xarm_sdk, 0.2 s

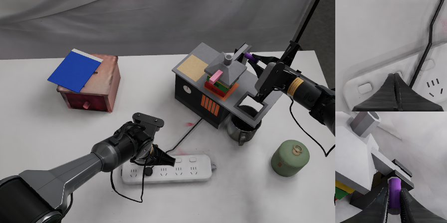R 518 -227 238, 82 52 -26, 52 -46 72, 13. L 327 56 65, 23 -7 -97, -33 -95 -1, 0. Camera 8 6 847, 51 -1 -86, -2 -100 0
right.set_servo_cartesian([517.7, -227.0, 238.4, 110.0, -40.4, 109.0])
right.set_gripper_position(112)
left.set_servo_cartesian([327.1, 55.9, 64.8, -179.7, -13.7, -19.1])
left.set_gripper_position(0)

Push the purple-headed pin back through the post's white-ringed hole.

right.set_servo_cartesian([520.6, -224.5, 238.1, 109.9, -40.9, 109.0])
right.set_gripper_position(304)
left.set_servo_cartesian([327.1, 55.9, 64.8, -179.6, -13.7, -19.1])
